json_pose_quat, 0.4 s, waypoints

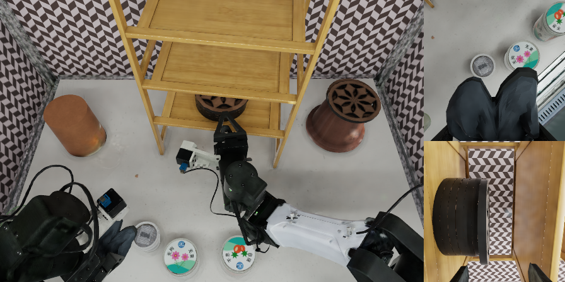R 387 -30 250, 99 11 1, -1 1 100, 54. L 118 190 264, 31 -29 -91, -68 -74 1, 73. Camera 2 -8 830, 51 1 -86, 1 -100 -1
{"right": {"position": [0.387, -0.030, 0.250], "rotation": [0.476, 0.465, 0.528, 0.528], "gripper": 0.054}, "left": {"position": [0.118, 0.190, 0.264], "rotation": [0.081, 0.910, -0.353, 0.201], "gripper": 0.073}}

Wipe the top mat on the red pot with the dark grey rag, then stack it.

{"right": {"position": [0.393, -0.039, 0.267], "rotation": [0.488, 0.464, 0.520, 0.525]}, "left": {"position": [0.119, 0.191, 0.265], "rotation": [0.080, 0.911, -0.351, 0.203], "gripper": 0.032}}
